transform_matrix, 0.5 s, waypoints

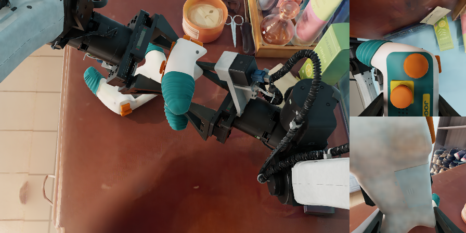R 329 -77 151, 53 85 -5, 85 -53 3, 69. L 329 -55 186, -22 -90 -39, 91 -33 25, 63. Camera 3 0 703, 44 -8 -89, -4 -100 7
right matrix: 0.007 0.847 0.531 0.329 0.059 -0.531 0.846 -0.077 0.998 0.025 -0.054 0.151; gripper: 0.069
left matrix: 0.357 0.908 -0.219 0.329 0.297 -0.332 -0.895 -0.055 -0.886 0.255 -0.388 0.186; gripper: 0.063

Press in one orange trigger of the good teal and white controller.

right matrix: 0.013 0.847 0.532 0.328 0.057 -0.532 0.845 -0.078 0.998 0.020 -0.055 0.150; gripper: 0.090
left matrix: 0.345 0.910 -0.227 0.327 0.299 -0.336 -0.893 -0.055 -0.890 0.241 -0.388 0.186; gripper: 0.048
